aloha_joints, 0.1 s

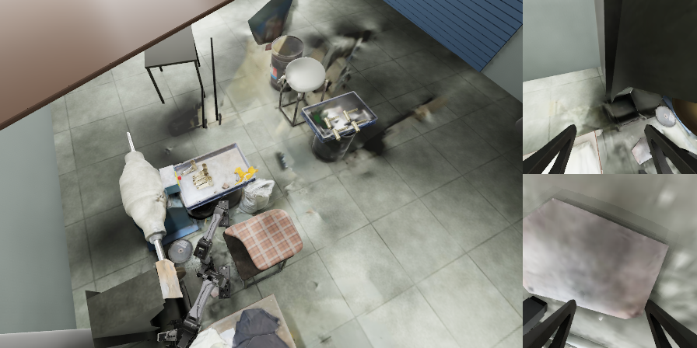R joints 64 186 100 7 -9 40, 148 120 -385, -7 23 -97, 40 -88 -23, 92. L joints 65 90 94 -60 49 47, 269 528 303, 83 0 -56, 2 -100 3, 92. Camera -235 483 1960, -4 -48 -88, -100 8 0
[1.129, 1.576, 1.647, -1.052, 0.860, 0.821, 1.00, 1.116, 3.240, 1.737, 0.116, -0.165, 0.691, 1.00]

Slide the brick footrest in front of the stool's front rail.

[1.129, 1.576, 1.647, -1.052, 0.860, 0.821, 1.00, 1.139, 3.228, 1.753, 0.136, -0.157, 0.740, 1.00]
